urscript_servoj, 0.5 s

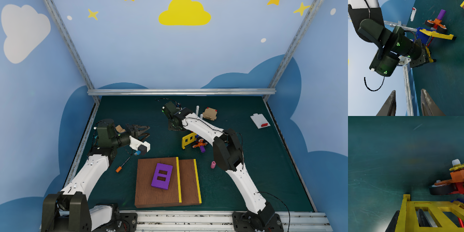R joints 42 141 126 -52 18 39, 467 27 65, 48 0 -88, -3 -100 -2, 27. L joints -1 69 40 4 53 99, 327 166 222, 53 -80 -26, -32 10 -94, 32. Camera -126 36 892, 63 1 -78, 0 -100 -1
servoj([0.7286, 2.4663, 2.1972, -0.8992, 0.3101, 0.6805]) # right
rq_move(181) # right
servoj([-0.0224, 1.2109, 0.6933, 0.0728, 0.9212, 1.7269]) # left
rq_move(166) # left

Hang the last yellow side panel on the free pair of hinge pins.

servoj([0.7427, 2.4402, 2.1897, -0.9205, 0.3219, 0.6913]) # right
rq_move(185) # right
rq_move(168) # left
